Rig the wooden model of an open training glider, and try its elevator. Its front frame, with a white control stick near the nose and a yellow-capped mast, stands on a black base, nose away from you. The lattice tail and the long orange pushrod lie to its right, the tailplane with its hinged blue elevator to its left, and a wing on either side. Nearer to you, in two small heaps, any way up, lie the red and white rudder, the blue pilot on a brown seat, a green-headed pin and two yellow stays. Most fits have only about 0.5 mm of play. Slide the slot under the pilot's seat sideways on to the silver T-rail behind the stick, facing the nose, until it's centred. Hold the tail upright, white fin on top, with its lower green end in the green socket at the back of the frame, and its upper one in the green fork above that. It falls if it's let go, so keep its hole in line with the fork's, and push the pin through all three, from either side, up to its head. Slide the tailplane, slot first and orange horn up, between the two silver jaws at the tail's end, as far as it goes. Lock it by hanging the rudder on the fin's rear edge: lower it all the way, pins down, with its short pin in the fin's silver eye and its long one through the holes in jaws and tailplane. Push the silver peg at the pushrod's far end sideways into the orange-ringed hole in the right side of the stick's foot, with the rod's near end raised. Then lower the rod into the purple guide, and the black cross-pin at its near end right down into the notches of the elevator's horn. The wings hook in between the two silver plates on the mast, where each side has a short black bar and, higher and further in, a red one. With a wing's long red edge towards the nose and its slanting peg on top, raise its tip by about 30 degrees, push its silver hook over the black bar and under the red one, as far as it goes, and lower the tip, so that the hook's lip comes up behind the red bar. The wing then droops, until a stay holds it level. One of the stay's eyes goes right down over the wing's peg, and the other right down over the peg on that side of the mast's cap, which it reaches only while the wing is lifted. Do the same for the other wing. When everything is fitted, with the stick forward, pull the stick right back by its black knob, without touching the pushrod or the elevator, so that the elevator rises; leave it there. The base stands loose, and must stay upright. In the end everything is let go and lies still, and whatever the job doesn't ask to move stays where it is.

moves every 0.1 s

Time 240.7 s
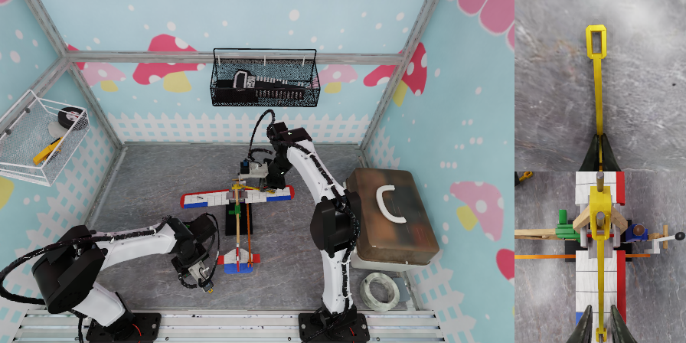C552 R506681375460592499493498600018 L451721320506600496425502434004

R502479507500502501507 L488459503
R502481510498503502507 L481442509502500498497
R490501525496507507500 L480430518501494494497
R480521536494510511500 L479428523497488491497
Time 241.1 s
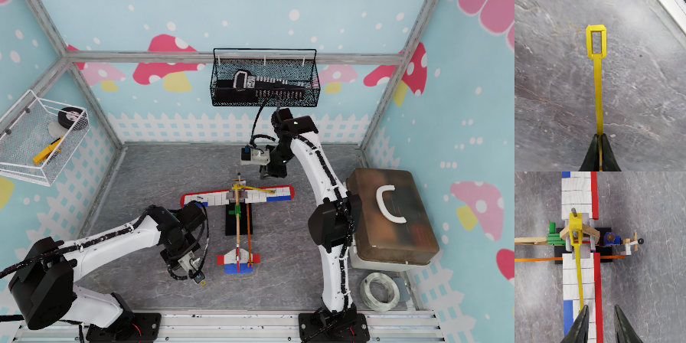C552 R506671381455589507497491600025 L446705323509600497429504430004

R470536543494512515500 L490433532492481487497
R465539550496513518500 L501438538490477483497
R466532547499512518500 L509445545488474480497
R468528542500510518500 L511450549487472478497
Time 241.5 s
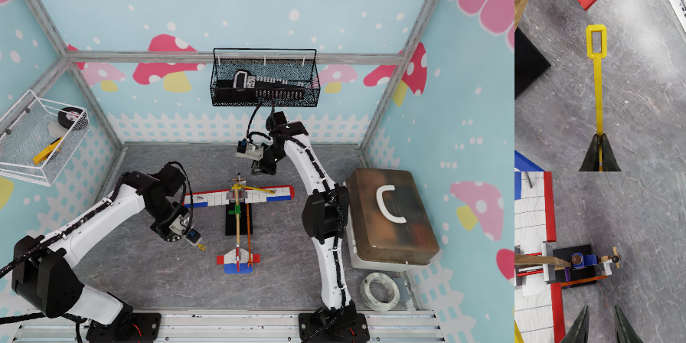C552 R498679393446583510509494599025 L444688336523597496447509416004

R475524532499507515500 L507453553487470477497
R479520524498505512500 L504452555488469475497
R486516515498503508500 L500454557489469474497
R491513509498502505500 L496455560489468472497
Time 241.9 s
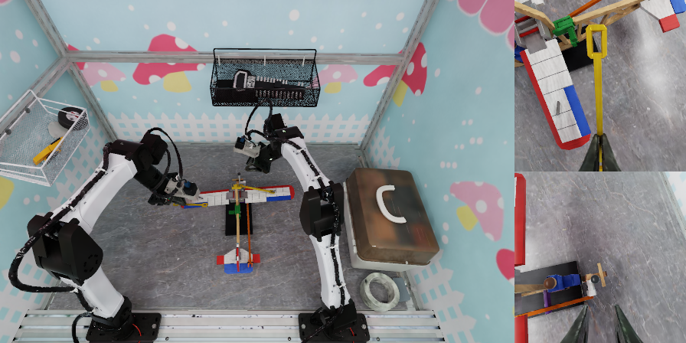C552 R493684401438577515516494599025 L444675355545589498479508402004

R493511505498501504500 L507477552491473475497
R495512502497501503500 L518498545492477477497
R496513501497500502500 L530515527495486484497
R496513500496500501500 L536523518499492489497
